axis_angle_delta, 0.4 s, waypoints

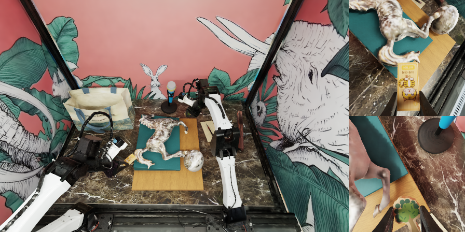R 529 -145 138, 22 44 -87, 88 -47 -2, 34. L 198 152 190, 35 -60 -72, -69 -68 23, 28. Camera -123 -61 900, 64 0 -77, 1 -100 1

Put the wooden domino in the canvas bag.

right position: -3.5 5.9 6.2; rotation: 0.64 -0.29 0.71 15.9; gripper: 0.0
left position: 4.6 1.4 3.4; rotation: -0.43 0.18 0.88 15.3; gripper: 0.0
